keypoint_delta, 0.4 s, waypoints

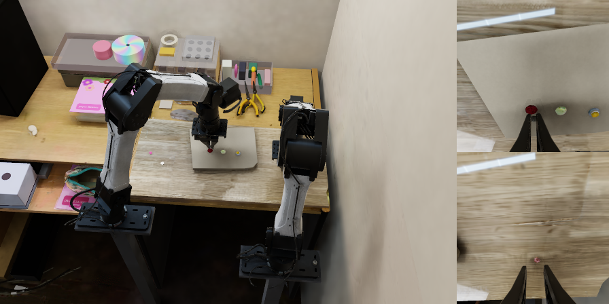R 181 1028 721, 0 100 0, 100 0 -8, 23. L -50 1013 797, 1 100 1, 100 -1 -7, 9. Camera 1056, 0 80 60, 100 0 0

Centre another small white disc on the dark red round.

R500500500496500500504500500 L498510498490501498505500497
